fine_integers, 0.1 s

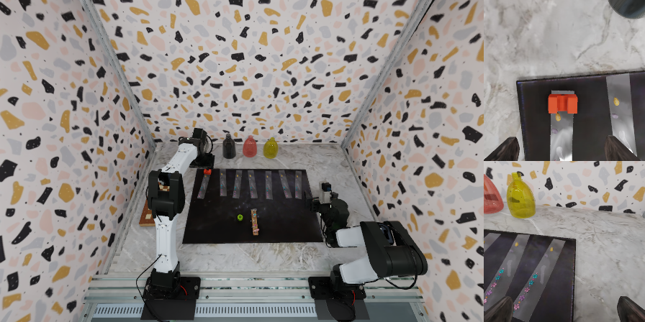R 360 -288 93, 96 7 -27, 9 -99 6, 92. L 516 234 90, 34 -5 -94, -8 -100 3, 69. Camera -122 60 878, 65 -1 -76, 0 -100 1
35953,-28833,9277,-24906,-1694,-18994,9200,51576,23437,9031,30518,-1099,5438,6852

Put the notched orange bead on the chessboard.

35953,-28833,9278,-24906,-1694,-18994,9200,51240,23572,8628,30830,-1336,5023,6742
